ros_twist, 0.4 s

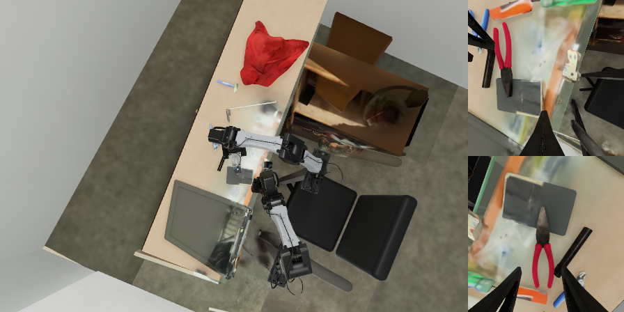R 393 -151 70, -14 20 -97, 86 50 -2, 59. L 252 -87 60, 38 -31 -87, -92 -26 -30, 0. Camera 328 23 1463, 5 -12 -99, -93 -36 0

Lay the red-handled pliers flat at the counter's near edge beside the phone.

right_twist: {linear: {x: -0.005, y: 0.004, z: -0.053}, angular: {x: 0.00, y: 0.00, z: 0.00}}
right_gripper: {position: 0.059}
left_twist: {linear: {x: 0.000, y: 0.024, z: -0.043}, angular: {x: 0.01, y: 0.00, z: 0.00}}
left_gripper: {position: 0.000}
